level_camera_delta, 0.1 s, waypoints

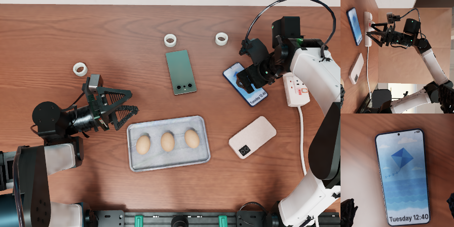R 260 705 363, -16 95 25, 84 0 54, 95. L -95 600 232, 94 1 35, 0 -100 2, 95. Camera 785, 1 95 32, 100 -1 0

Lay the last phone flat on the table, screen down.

R510489492504497502501 L501500500500500500501
